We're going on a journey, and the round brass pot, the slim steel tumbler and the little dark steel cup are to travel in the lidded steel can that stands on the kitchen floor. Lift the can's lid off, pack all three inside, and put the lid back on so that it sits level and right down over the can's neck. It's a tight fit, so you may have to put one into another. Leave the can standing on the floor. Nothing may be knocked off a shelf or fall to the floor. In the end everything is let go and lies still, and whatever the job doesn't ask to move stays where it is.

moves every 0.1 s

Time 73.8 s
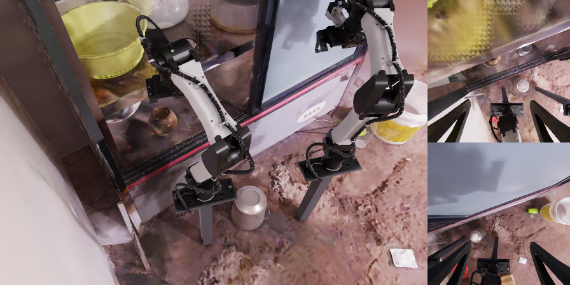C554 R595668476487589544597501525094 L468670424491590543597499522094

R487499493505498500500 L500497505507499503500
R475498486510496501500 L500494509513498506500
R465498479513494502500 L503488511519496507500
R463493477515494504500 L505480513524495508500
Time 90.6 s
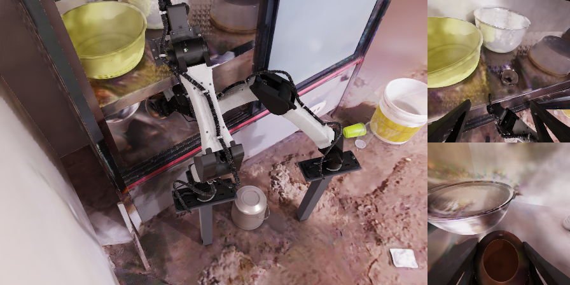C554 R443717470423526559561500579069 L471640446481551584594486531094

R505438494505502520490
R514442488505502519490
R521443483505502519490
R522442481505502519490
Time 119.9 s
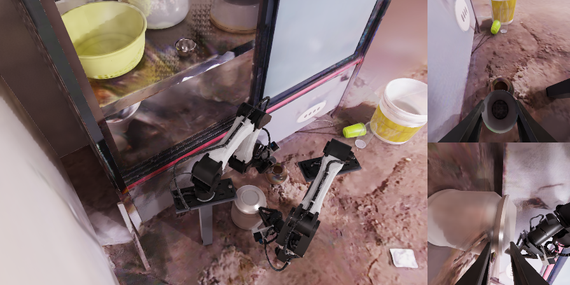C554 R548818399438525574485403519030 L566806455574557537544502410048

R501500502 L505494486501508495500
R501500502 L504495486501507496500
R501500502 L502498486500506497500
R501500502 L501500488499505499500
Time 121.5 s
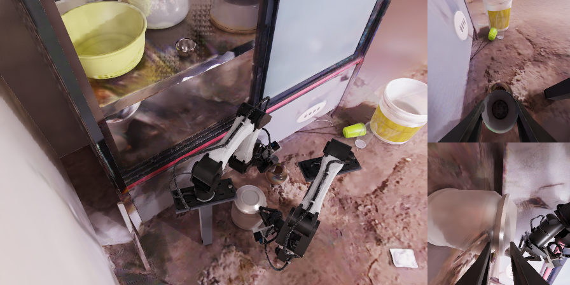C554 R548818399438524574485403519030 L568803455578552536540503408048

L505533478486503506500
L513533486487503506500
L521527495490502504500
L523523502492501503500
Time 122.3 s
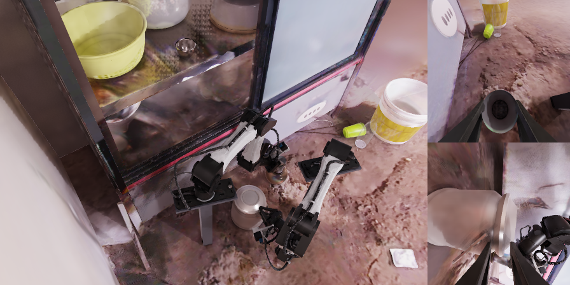C554 R548818400438524574484403519030 L578813459579554531536500407048

L490543484492499506500
L493539485493499505500
L491544484492499505500
L491547483492499505500
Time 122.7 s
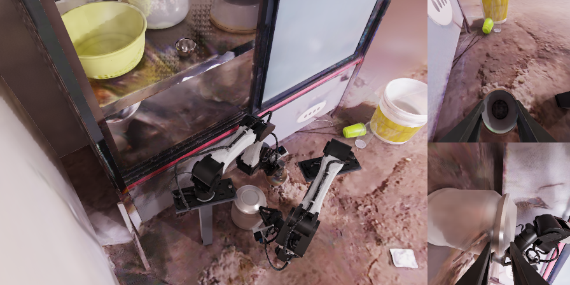C554 R548818400438524574484403519030 L578821459578554531537500407048

L491549483492499505500
L491548483493499505500
L491544483493499504500
L491540483493499504500
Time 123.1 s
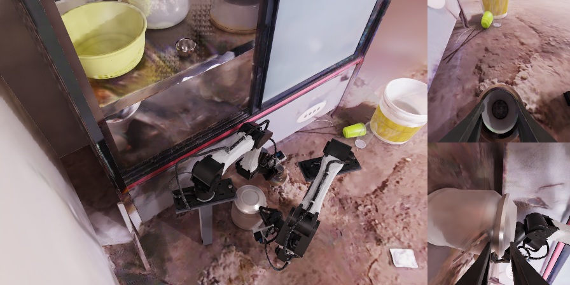C554 R548818400438524574484403519030 L578830459578554531537500407048

L498518497497499502500
L504498510501498499500
L502498507
L502499506
L503499504
L504499504
L503499504
L504499504
L504499504
L504499504
L503499504
L503499504
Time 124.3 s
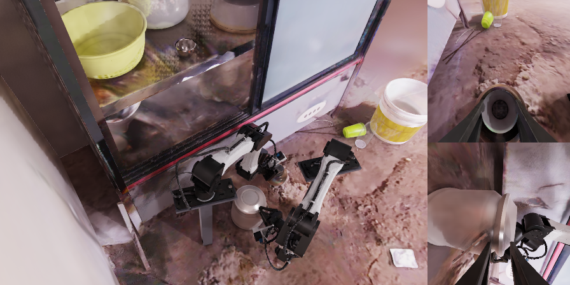C554 R548818400438524574484403519030 L579830460579553532537501407048

L503500504
L502500504
L502500504
L501500503
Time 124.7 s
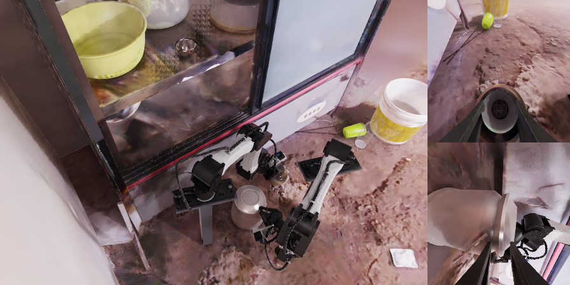C554 R548818400438524574484403519030 L579830460579553532537501407048

L502501502
L502501502
L502501502
L501501502
L501501502
L500501502
L500501502
L500501502
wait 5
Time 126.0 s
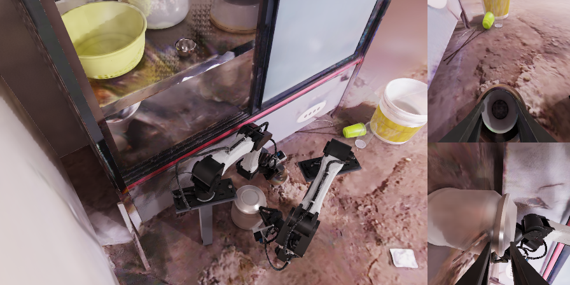C554 R548818400438524574484403519030 L579830461578553532538501407048

hold
hold
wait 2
R498499502500500500495
R496499504500500500495
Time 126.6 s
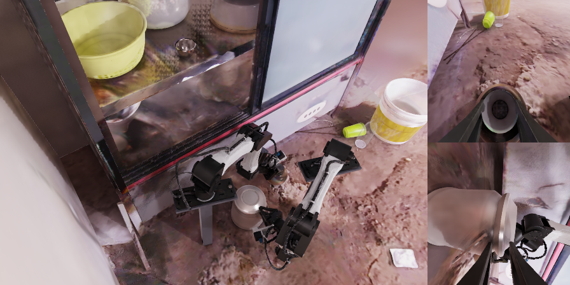C554 R548818400438524574484403518027 L579830461578553532538501408048

R496499503499500500490 L501500500501500501515
R496499499499500501490 L501500500500500501515
R495499494498499501490 L500500500500500501510
R495499493498499501490 L498503497
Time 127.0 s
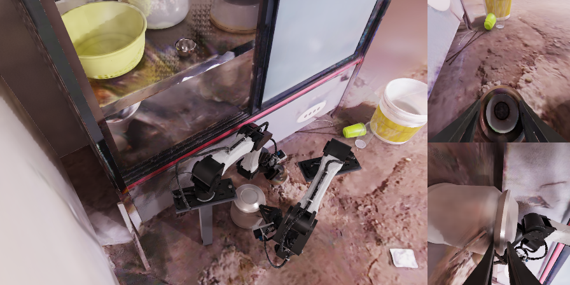C554 R549818402438524575483403517020 L579830462578552534539502408062

R495499493498499501495 L498502497
R495499492498500501495 L498502497
R495497491497500502495 L496507492497500503500
R494495490496500503505 L494510488494500504500
R493493489495500503500 L493509484493500505500
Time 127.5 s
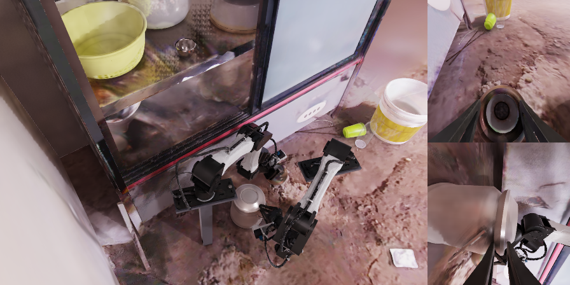C554 R549818403438524575483403517020 L579830462578553534539501408062

R492491487494500504500 L492507480492500506500
R491490487494500503500 L493498482493501505500
R491490486495500503500 L496490487495501504500
R491488487495500503500 L497491490495502508532
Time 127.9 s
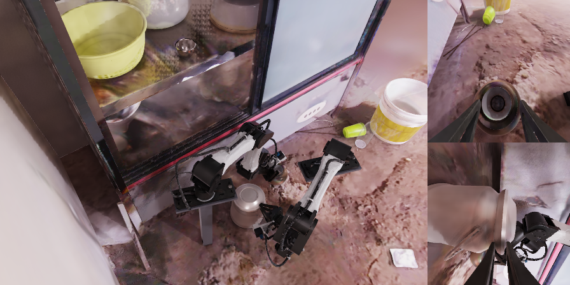C554 R549815403437524574484403518018 L577829458575557532540499408069

R490485487495500503500 L498493493495503512532
R490479489496500503505 L498496493494504515517
R489476489496500503500 L496499490493505517500
R489473489496500503500 L492503487492505519500
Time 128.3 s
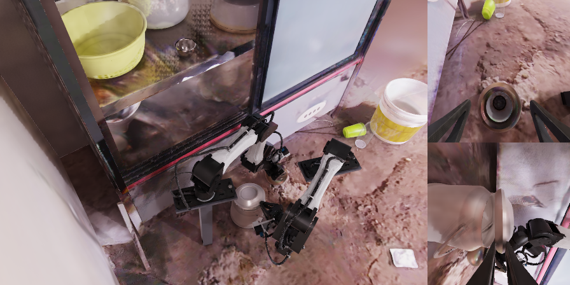C554 R548810403438525575484403518015 L579825460569566529539500408093

R489471488496499503505 L490506484491505520500
R489470488496499503500 L489506484491504520500
R490470488497499503500 L490506485492504519500
R492479490498499502500 L491504487492504519500
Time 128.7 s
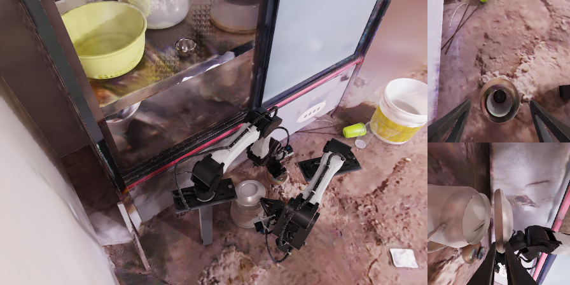C554 R548802403438525575483403519015 L578824460559577524538500407093

R495488493500499501500 L493502490493504518500
R495493494 L495499492493505517500
R495494494 L496497494494505516500
R495494494 L495496493493504517500
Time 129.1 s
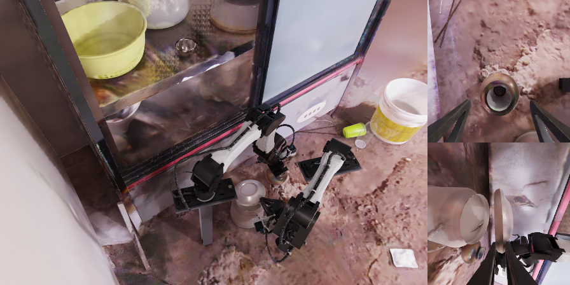C554 R548801403438526575484403520015 L578824460547586520537501407094

R495494494 L493497491493504517500
R495494494 L492498489492504517500
R496494494 L491498489492504517500
R496494494 L491498489492504517500
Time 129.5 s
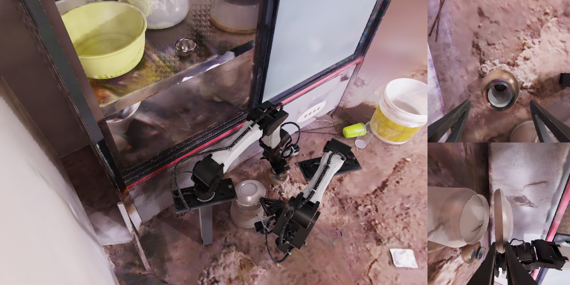C554 R547801403438526574484403520015 L578823460536592515536502407094

R496495495 L491497488491504518500
R497495496 L490497487491505518500
R497496497 L488498485491505518500
R497496497 L483503482490504519500
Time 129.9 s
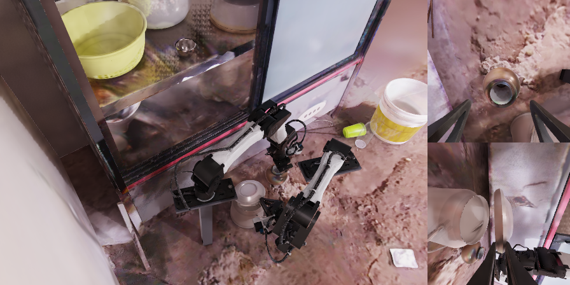C554 R547800402438526574484403520015 L579822461524596511534503406094

R497496497 L479507478489504520500
R497496497 L476511476488504520500
R497496497 L472517471487504521500
R498496497 L468521468485503522500
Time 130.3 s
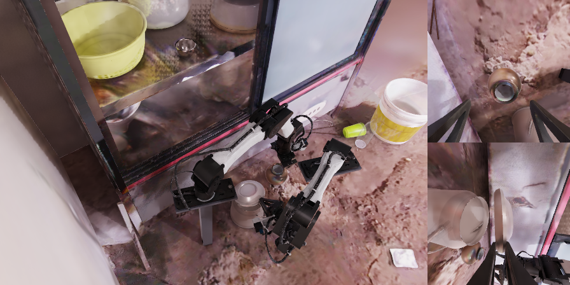C554 R547800402438525574484403520015 L582817464516598510533504406094

R499497498 L465525464485503523500
L463525463484503523500
L464522465485503523500
L466521467487502519500
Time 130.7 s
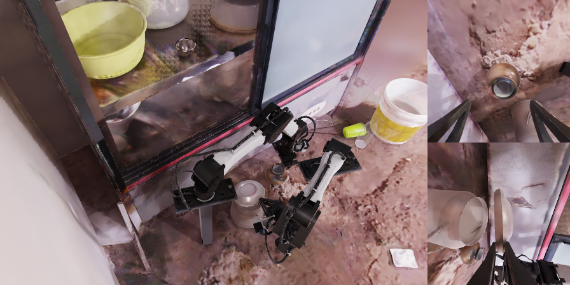C554 R547799402438525574484403519015 L581818463505600505532503405094

L467520467488502516500
L471518472490501512500
L477516479492501508500
L482514484493501506500
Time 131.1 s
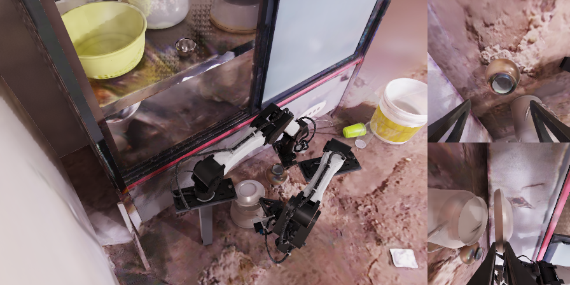C554 R547799402438525574483403519015 L579818462500600503531502405094

L484513486494501505500
L486512487494501504500
L486512487495501504500
L488511489495501503500
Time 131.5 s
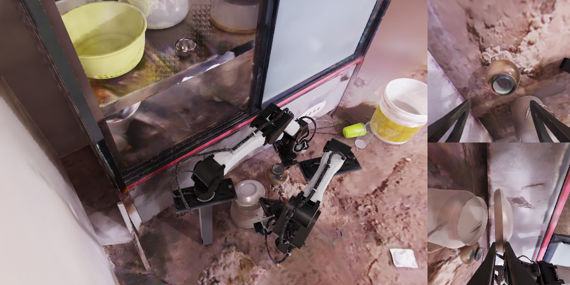C554 R547799402438525574484403519015 L580817462501600503531503405094

L490509491496501503500
L490509491496501502500
L490509491496501502500
L490509491496501503500
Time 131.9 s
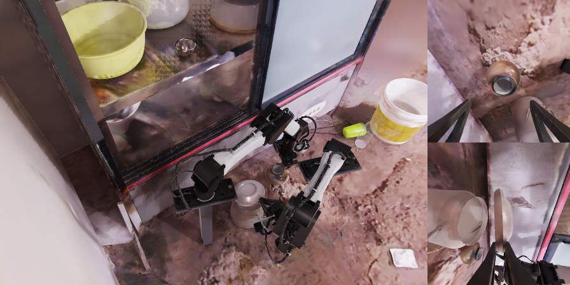C554 R547799402438525574484403519015 L580817462502600504531503405094

L488509490495501503500
L488509489495501503500
L488509489495501503500
L488509489495501503500
L488509489495501503500
L488509489495501503500
L488509489495501503500
L488509490495501503500
L489509490495500503500
L490509489496500503500
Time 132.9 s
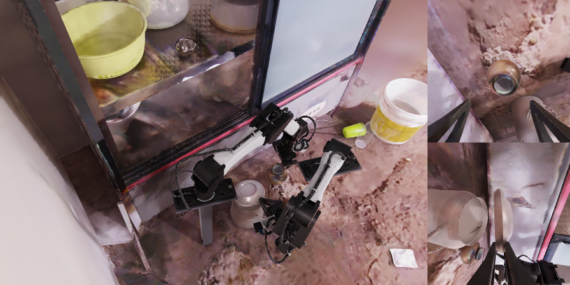C554 R547799402438525574484403519015 L579817463501600503531503405094

L492508489496500503500
L492509489496500502500
L492509489496500502500
L492509489496500502500
L492509489496500502500
L493509489496500502500
L493509489496500502500
L493508490496500502500
L493508491497500502500
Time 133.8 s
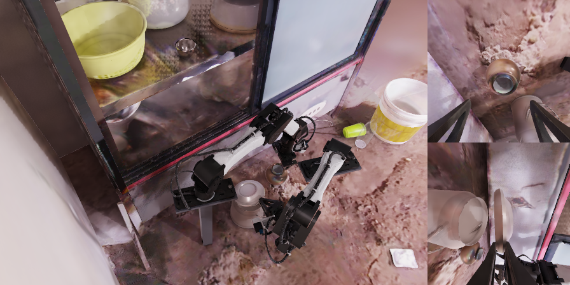C554 R547799402438525574484403519015 L579818462501600502531502405094

L494507492497500502500
L494507492497500502500
L494507492497500502500
L494507493497500502500
L495506493
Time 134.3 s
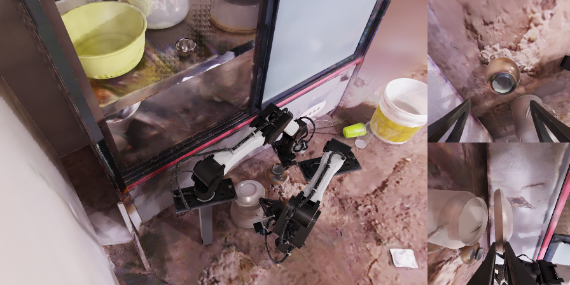C554 R547799402438525574484403519015 L578818461500600501531501405094

L496505494
L497505495
L497505495
L497504495
L498504496
L498504496
L498504496
L498504496
L498504496
L498504496
L498504496
L498504496
L498504496
L498504496
R498496487499495501500 L493512489497501503500
R497492473498490501500 L488519482496501505500
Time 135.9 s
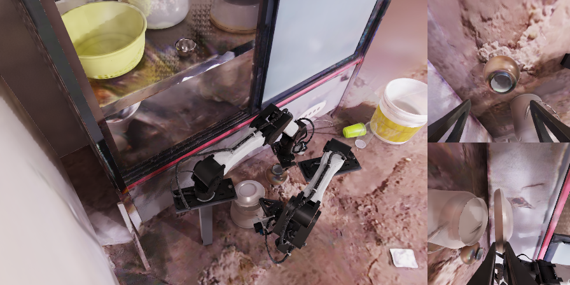C554 R547799400437525573484403519015 L577820460498600500531500405094

R498487461499486500500 L486525477495501506500
R499483456500484500500 L486526475494502507500
R502482459503484498500 L490525482496501505500
R505482463506484497500 L496522489498501503500
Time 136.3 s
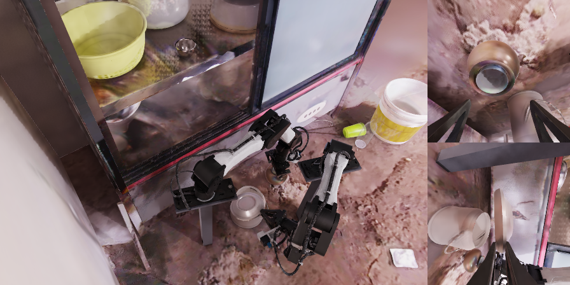C554 R546796386425526560482404520015 L571829454492600494531497405094

R508481464506484497500 L502517494
R509480462506484498500 L505513496
R510480460505484499500 L504511496
R511481460504484499500 L503511496
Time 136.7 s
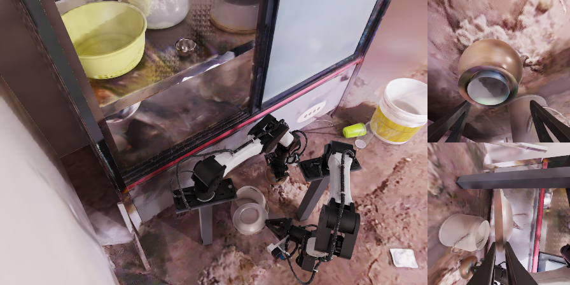C554 R549791373415526547478403514015 L571834454493600494531497405094

R507486472504488500500 L503508495
R508486471503489500500 L504508496
R508487472503489500500 L504508497
R509487472503490500500 L506507498
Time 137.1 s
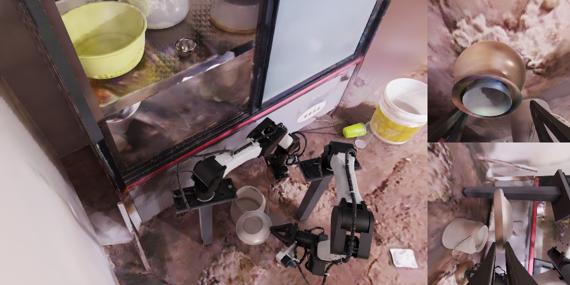C554 R552788365411525537477403510015 L571837454493600495531497405094

R505490480502492500500 L507501501501501500500
R501494490501496500500 L509497504502500498500
R499497497 L511494506502500497500
R498499498 L513493509503500496500
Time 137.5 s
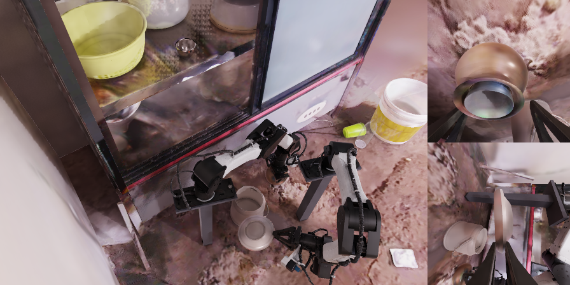C554 R554787361409525533476403508015 L571837455493600495531498405094

R498499499 L514491511503500496500
R498499500499500501500 L517490512504500495500
R498500500 L519489513504500494500
R498500501 L518489513504500494500
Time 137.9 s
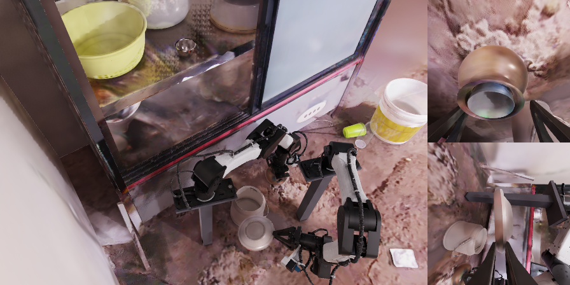C554 R554787361409525533476403507015 L572837456494600496531498405094

R497500502499501501500 L519487515505500494500
R497500502 L518487514505500494500
R498500501 L518487514505500494500
R498500502 L518487514504500495500
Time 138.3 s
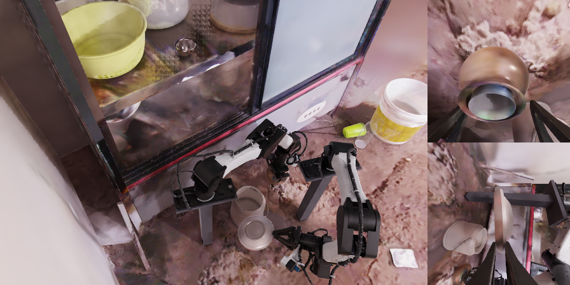C554 R553787361409525533476403507015 L572837456494600497531499405094

R498500502 L518486513503500495500
R498500502 L518486513503500495500
R498500502 L514488509503500496500
R498500502 L511490507502500497500
